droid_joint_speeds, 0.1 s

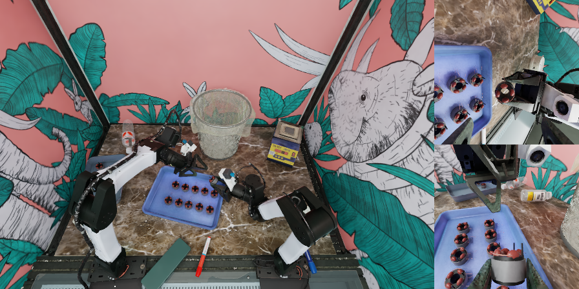R joints 28 94 23 57 -32 -7, 304 -51 119, 49 85 -21, 86 -51 -1, 35. L joints -29 104 83 -44 47 -30, 324 17 175, -5 -79 -61, -9 -61 79, 70. Camera -125 -23 900, 63 -4 -77, -1 -100 4

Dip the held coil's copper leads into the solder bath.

[-0.34, -0.21, -0.26, 0.21, 0.03, 0.36, 0.75, 0.01, -0.01, 0.00, -0.01, 0.01, 0.02, 0.23]
